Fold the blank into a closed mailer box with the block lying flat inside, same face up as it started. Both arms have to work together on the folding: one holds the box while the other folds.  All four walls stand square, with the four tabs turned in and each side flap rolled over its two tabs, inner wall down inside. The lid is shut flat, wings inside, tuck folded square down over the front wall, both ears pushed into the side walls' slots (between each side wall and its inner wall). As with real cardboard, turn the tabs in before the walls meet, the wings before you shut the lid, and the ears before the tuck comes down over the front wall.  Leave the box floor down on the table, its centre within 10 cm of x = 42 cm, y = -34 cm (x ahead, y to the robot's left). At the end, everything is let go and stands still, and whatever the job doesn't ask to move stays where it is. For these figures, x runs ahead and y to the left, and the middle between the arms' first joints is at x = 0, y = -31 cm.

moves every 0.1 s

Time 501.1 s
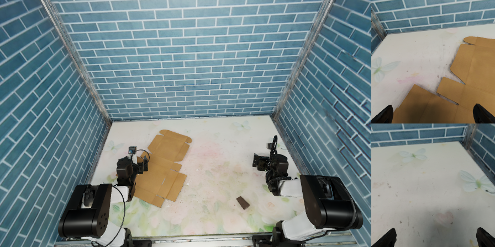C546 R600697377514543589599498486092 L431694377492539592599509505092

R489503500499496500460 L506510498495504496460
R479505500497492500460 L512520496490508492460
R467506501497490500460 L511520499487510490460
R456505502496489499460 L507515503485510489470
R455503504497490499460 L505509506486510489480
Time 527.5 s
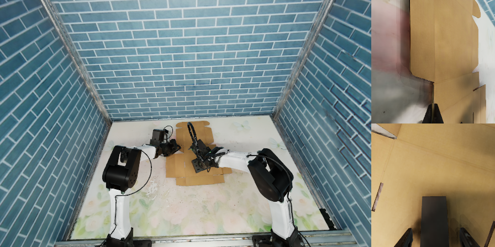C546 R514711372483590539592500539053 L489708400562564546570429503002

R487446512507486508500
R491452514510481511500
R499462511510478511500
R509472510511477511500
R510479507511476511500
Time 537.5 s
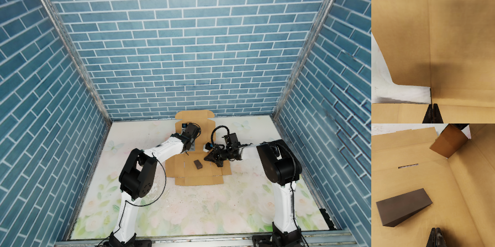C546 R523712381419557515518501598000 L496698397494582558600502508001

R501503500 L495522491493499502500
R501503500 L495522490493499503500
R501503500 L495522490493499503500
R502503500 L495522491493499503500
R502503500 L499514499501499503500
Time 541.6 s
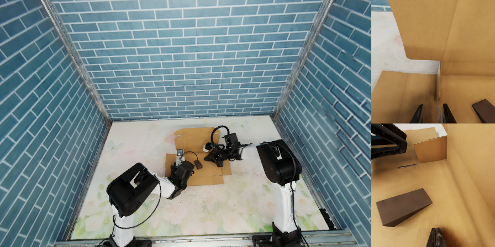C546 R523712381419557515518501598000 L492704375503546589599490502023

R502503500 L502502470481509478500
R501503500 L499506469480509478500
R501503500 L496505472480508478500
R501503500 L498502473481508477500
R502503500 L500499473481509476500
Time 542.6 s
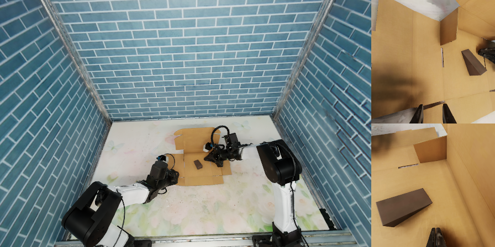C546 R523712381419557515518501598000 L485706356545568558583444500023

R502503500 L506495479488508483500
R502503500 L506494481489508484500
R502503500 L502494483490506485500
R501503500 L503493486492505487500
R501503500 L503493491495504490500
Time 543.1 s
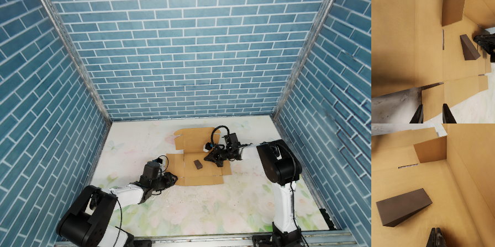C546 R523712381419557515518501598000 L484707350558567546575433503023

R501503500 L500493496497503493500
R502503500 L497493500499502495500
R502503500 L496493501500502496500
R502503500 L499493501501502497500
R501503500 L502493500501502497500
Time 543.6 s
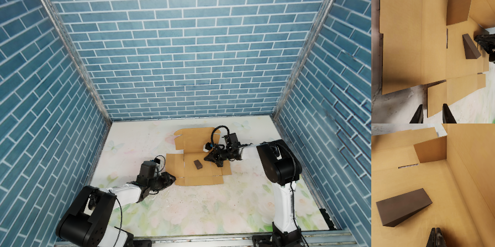C546 R523712381419557515518501598000 L482707350560567544572431505023

R501503500 L504492500502502497500
R501503500 L503492500502502497500
R502503500 L503492501502502497500
R502503500 L503493501502502497500
R502503500 L503493501502501498500
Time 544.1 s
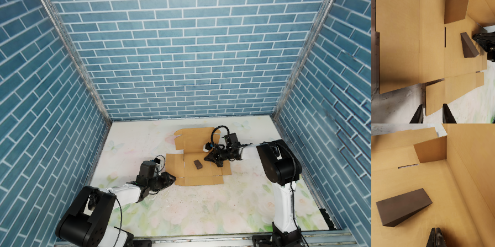C546 R523712381419557515518501598000 L482707350562566543572430504023

R501503500 L502494501
R501503500 L501495502
R501503500 L501498501
R502503500
R502503500
R501503500 L501501502
R501503500 L502502504
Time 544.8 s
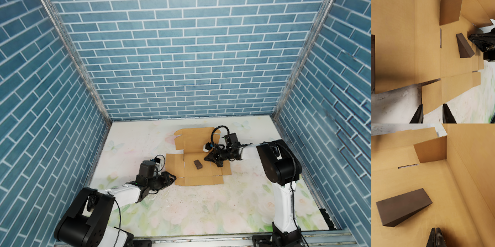C546 R523712381419557515518501598000 L482705350563564544571429503023

R501503500 L502507503
R502503500 L502512501
R501503500 L502516500
R501503500 L501518498
R501503500 L500517497
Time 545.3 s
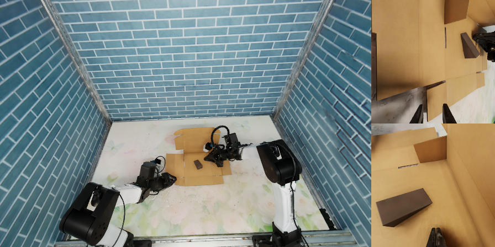C546 R523712381419557515518501598000 L483709350563564544571429503023

R502503500 L499515496
R502503500 L503510499
R502503500 L507505502
R501503500 L512503502
R501503500 L514503501
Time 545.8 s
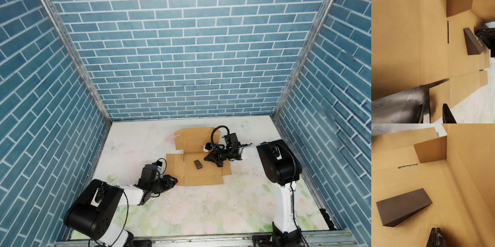C546 R523712381419557515518501598000 L485711349564564543570429501023

R501503500 L511502501
R502503500 L508501503499497501500
R502503500 L504500504499497501500
R502503500 L503499504499497501500
R501503500 L502498503
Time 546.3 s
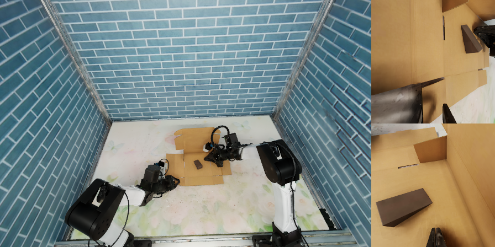C546 R523712381419557515518501598000 L487711348563564544570429502023

R501503500 L503496502
R501503500 L499496506502495506500
R502503500 L496495511504493512500
R502503500 L498495511506491516500
R502503500 L500495510508489519500
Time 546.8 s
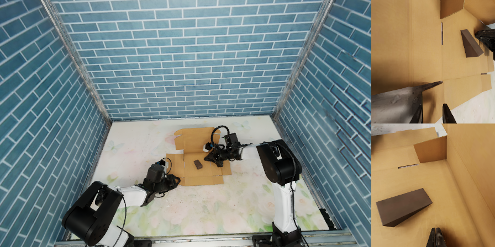C546 R523712381419557515518501598000 L488709349555567549577436501023

R501503500 L501496506508488521500
R501503500 L499497506508487522500
R501503500 L499493510511487521500
R502503500 L499490513514487520500
R502503500 L497492511516488520500
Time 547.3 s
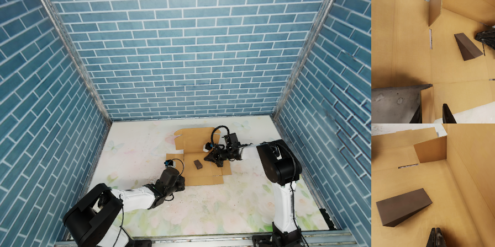C546 R523712381419557515518501598000 L493707350537570561589454499023

R502503500 L495495510516489520500
R501503500 L493499508516489520500
R501503500 L494499508518490520500
R501503500 L496495509520491520500
R502503500 L498492510521491520500
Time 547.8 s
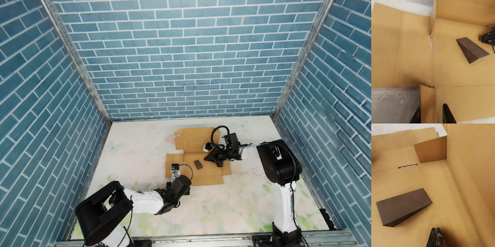C546 R523712381419557515518501598000 L493708349517564574597476498023

R502503500 L499489510521491519500
R501503500 L500488510521491518500
R501503500 L500488508522492518500
R501503500 L500489507522492519500
R502503500 L501494504517493514500
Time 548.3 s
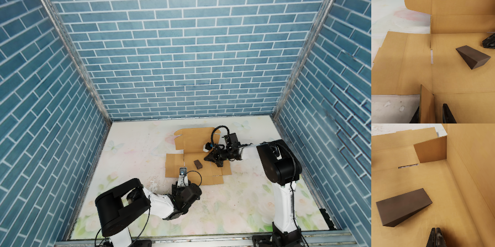C546 R523712381419557515518501598000 L495707351502549587600498499023

R502503500 L502498502512494508500
R502503500 L500497502508495504477
R501503500 L499497502505496503477
R501503500 L499497502504496503492
R501503500 L500497502504497502500
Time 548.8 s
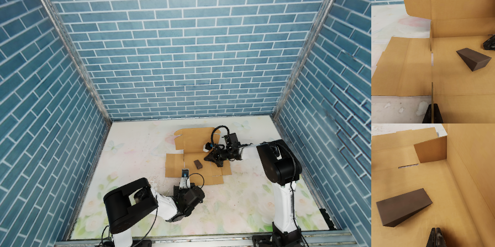C546 R523712381419557515518501598000 L495707351498545590600501501002

R502503500 L500497502504497502500
R502503500 L500497502503497502500
R502503500 L496505498496497502498
R501503500 L493512495488497501498
R501503500 L493510497481498499498
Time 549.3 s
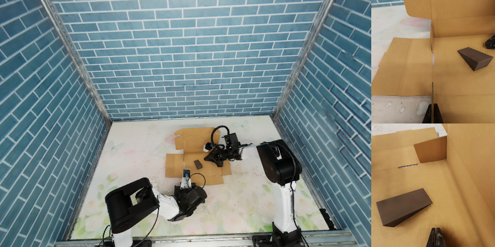C546 R523712381419557515518501598000 L496707351495546589600505503002

R501503500 L495508497475499498498
R502503500 L495506498471500498498
R502503500 L495506498469500498498
R502503500 L495506498469500498498
R501503500 L495505497469500497498
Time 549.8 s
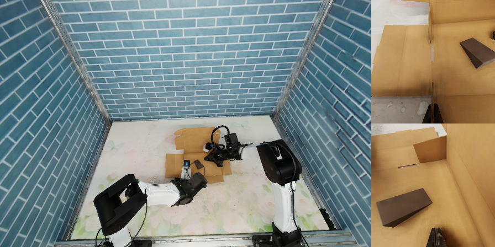C546 R523712381419557515519501598000 L496706353495569572600506501002

R501503499 L495505497469499497498
R501503500 L495505496469499497498
R502503500 L495505496470499498498
R502503500 L496505496471500499498
R501503500 L496505495471500499498
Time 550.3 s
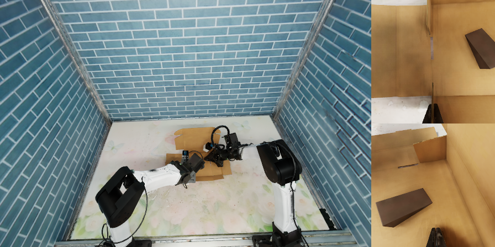C546 R523712381419557515519501598000 L496705355497588548600503502002

R501503499 L496504495471501499498
R501503499 L496503499475500499498
R501503500 L498501503480501499498
R502503500 L499501504486500499514
R502503500 L500500506492500499507
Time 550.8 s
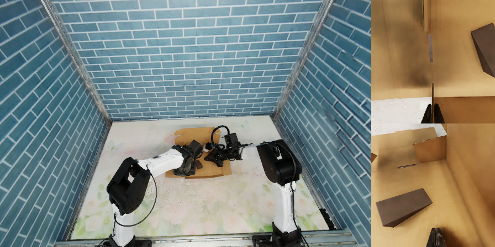C546 R523712381419557515519501598000 L496705358497597524600503501004

R502503500 L499500503495500499519
R501503499 L496504495494500500513
R501503499 L494507491493500501509
R501503499 L494507490493500501500
R501503500 L494507490493500501500
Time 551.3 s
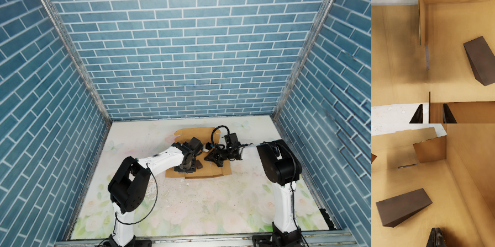C546 R523712381419557515519501598000 L497704361499597526600501501023

R501503500 L494507491493500501500
R502503500 L496502495500499500500
R502503500 L499496501508498500500
R501503500 L499490498514498499500
R501503499 L498482496520497498500
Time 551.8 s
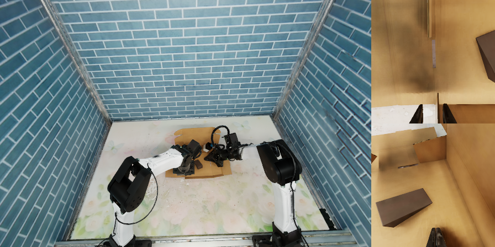C546 R523712381419557515519501598000 L494707359496597526600503502023

R501503500 L500476483518497497500
R502503500 L502474475515497496500
R501503500 L502481482510497496500
R501503500 L502489480507496497500
R501503500 L503494477505496498500
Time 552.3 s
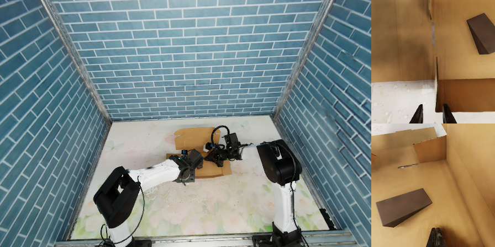C546 R523712381419557515519501598000 L495703350498593536600502502023

R502503500 L505501477505497498500
R501503500 L507504482504497498500
R501503500 L504511494505496497500
R501503500 L502516501505496497500
R502503500 L498518504504497498500
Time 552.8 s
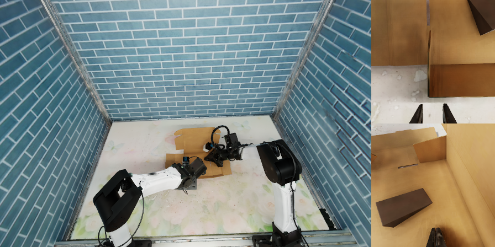C546 R523712381419557515519501598000 L497706344498593536600501502023

R501503500 L496518505504498499500
R501503500 L495510511504498499500
R501503500 L495503515504499499500
R502503500 L496498515503499499500
R501503500 L498496513
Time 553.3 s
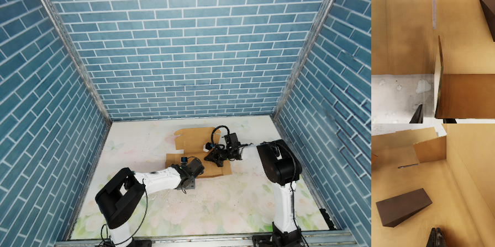C546 R523712381419557515519501598000 L495711347498593537600500504023

R501503500 L501495511
R501503499 L502493512
R502503500 L501493512
R502503500 L501493511
R501503500 L502493509
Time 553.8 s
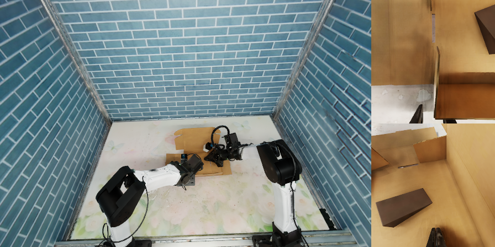C546 R523712381419557515519501598000 L495709351499592539600500504023

R501503499 L502495506
R501503500 L501496504
R501503500 L500498502
R501503500 L500498502
R501503500 L500498502
R502503500 L500498502
R502503500 L500499502
R501503500
R501503500
R501503499 L500498502
R502503500 L500498504
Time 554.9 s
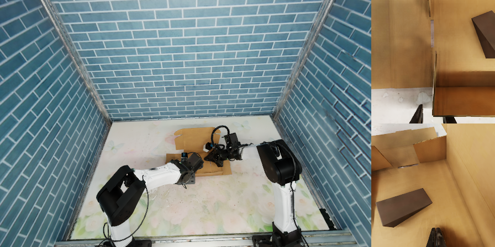C546 R523712381419557515519501598000 L495708352499592539600500503023

R501503500 L500497505
R501503500 L501498505
R501503500 L498495497501500499500
R502503500 L495493489501500498500
R501503500 L496487491502499490500
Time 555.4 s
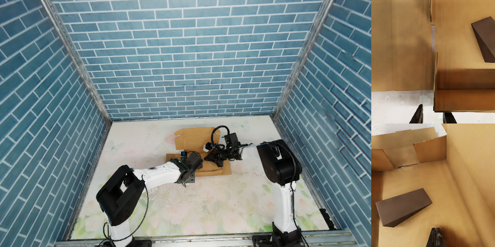C546 R523712381419557515519501598000 L495707353499592539600499504023

R501503500 L499480495503499482500
R501503500 L492478504505499475500
R502503500 L484481510506499471500
R501503500 L478487512506500470500
R501503500 L481488514507502469500
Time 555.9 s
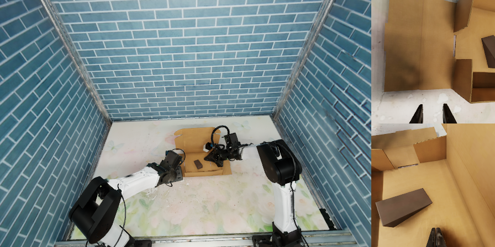C546 R523712381419557515519501598000 L485703354517589542597476510023

R501503500 L488487518509504468500
R502503500 L491485520510505468500
R502503500 L493483523512506468500
R501503500 L494482525513506468500
R501503499 L495482529513506468500
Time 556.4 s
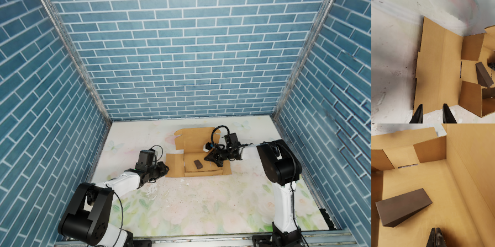C546 R523712381419557515519501598000 L472703362542576550582445514023

R501503500 L495486530513507468500
R502503500 L495499522510508477500
R501503500 L495508513509508485500
R501503500 L503506505508508491500
R501503499 L508505500508507494500
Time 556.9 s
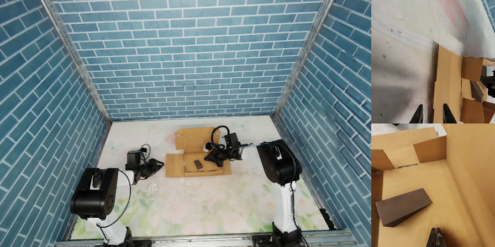C546 R523712381419557515519501598000 L465708372559560554566426510023

R502503500 L510503498507506496500
R501503500 L510505498506505497500
R501503500 L509506496505505497500
R501503500 L510506494505504497500
R502503500 L513501494504504498500
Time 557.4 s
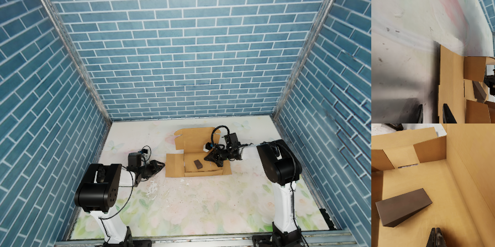C546 R523712381419557515519501598000 L466710372561557555565424506023

R502503500 L515501494503504498500
R501503500 L518500494501503498500
R501503499 L521500494
R501503500 L519500493
R502503500 L517499494
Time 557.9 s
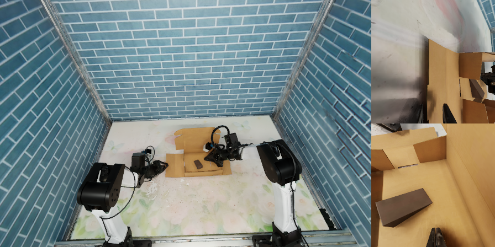C546 R523712381419557515519501598000 L471710372563556554565424503023

R501503500 L511499494
R501503500 L508498494
R501503500 L506497495
R502503500 L506496495
R501503500 L507495494
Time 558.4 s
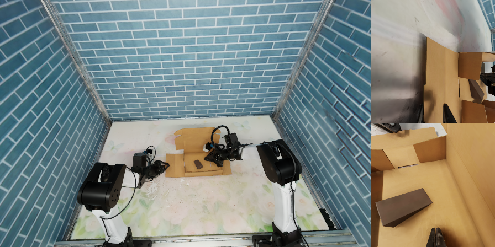C546 R523712381419557515519501598000 L472710372562556554565424504023

R501503500 L507493494
R501503500 L508490494
R502503500 L509486494
R502503500 L510485495
R501503500 L510484497
R501503499 L508489497
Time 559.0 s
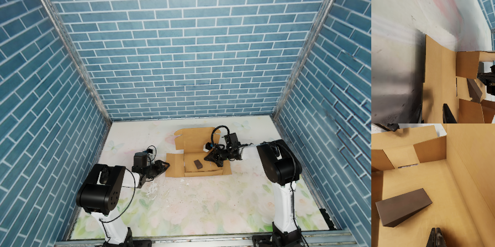C546 R523712381419557515519501598000 L473709371562557554565424505023

R501503500 L507492497502502498500
R502503500 L506491498503501498500
R501503500 L506491498503502498500
R501503499 L506491498503502498500
R501503500 L506491498503502498500
R502503500 L506491498503502498500
R502503500 L507491498503502498500
R501503500 L506491498503502498500
R501503499 L506492498503501498500
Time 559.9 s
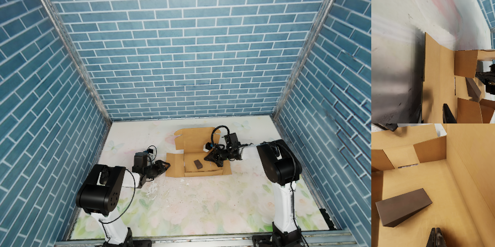C546 R523712381419557515519501598000 L473709371562556554565424504023

R501503499 L504494499
R502503500 L503497499
R501503500
R501503500
R501503500
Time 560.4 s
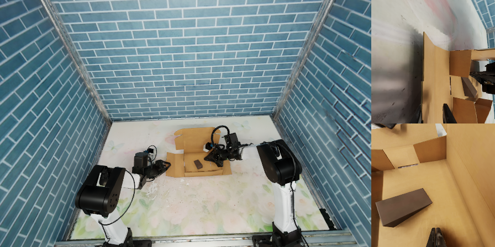C546 R523712381419557515519501598000 L474707371563555555564423503023

R502503500
R502503500
R501503500 L500500499499499500500
R501503500 L499499498499498500500
R501503499 L500499496499498501476
R501503500 L501500495500498501476
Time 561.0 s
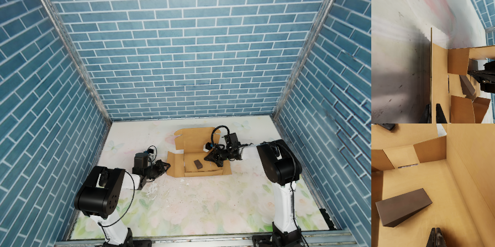C546 R523712381419557515519501598000 L475707370564554555563423503008

R501503500 L500501497500498501492
R502503500 L500502499
R502503500 L496508496498498508500
R502503500 L491514492498498516500
R501503500 L493507493498498523498
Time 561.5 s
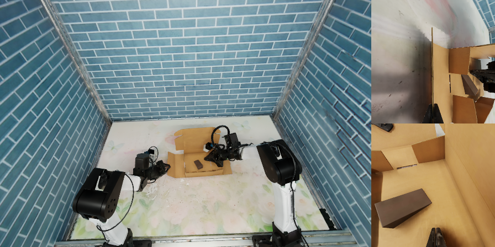C546 R523712381419557514518501598000 L475707368559557556568427503002

R501503500 L494500495497499527498
R501503501 L496494498497499530498
R502503501 L497491499496499532498
R502503501 L498491499496499532498
R502503501 L499490500497499532498
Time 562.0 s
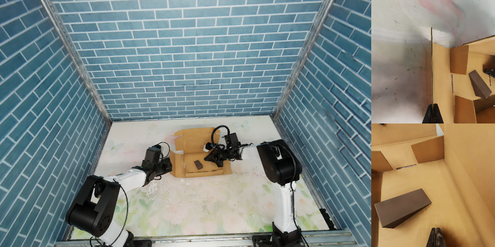C546 R523712381419557514518502598000 L478702368538574556587452504002

R502503501 L500490499497499531498
R502503501 L501490499497498531498
R502503501 L501491500497498532498
R501503501 L500496499496498533498
R501503501 L499498499496498534498
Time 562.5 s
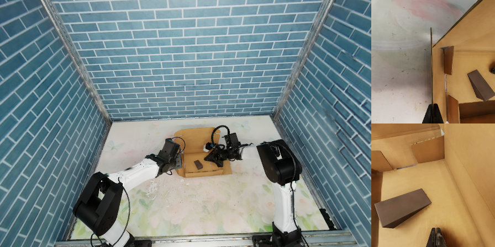C546 R523712381419557514518502598000 L485695369514583554598480504002

R502503501 L499499499496498534498
R502503501 L501499500497498530498
R502503501 L503500501497498525498
R502503501 L501502502497497518498
R502503501 L500503503497497513498
